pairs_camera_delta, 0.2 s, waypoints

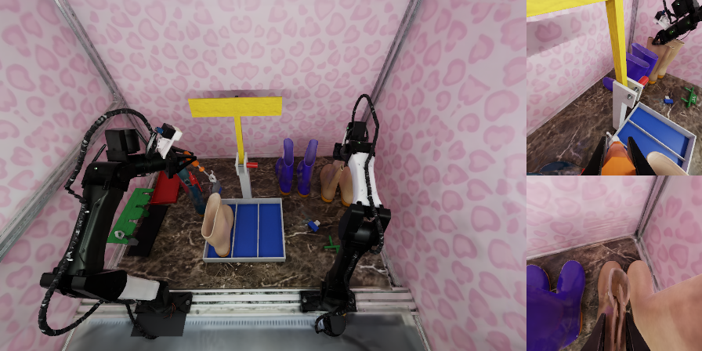R 346 -95 881, 18 -6 98, 97 19 -17, 19. L -234 -60 659, 74 -20 64, 61 60 -52, 20. Camera 889, -2 -63 -78

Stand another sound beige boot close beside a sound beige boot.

R: position x=+0 y=+2 z=+3 rotation rx=-0.6 ry=-0.1 rz=+0.2 grip=-19 | L: position x=+0 y=+0 z=+0 rotation rx=+0.0 ry=+0.1 rz=+0.0 grip=-20
